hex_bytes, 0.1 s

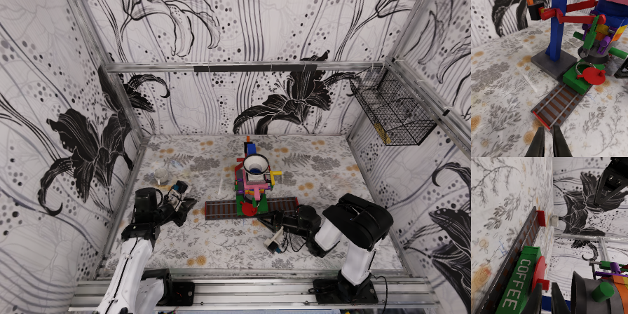R 89 810 368, -92 19 34, -18 -98 7, 11. L -160 718 388, 61 47 63, 73 -2 -69, 9. Camera 897, -1 77 64, 100 1 0

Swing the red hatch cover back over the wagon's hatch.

800800800800800800E1C8078027FF7FA7FB807E53
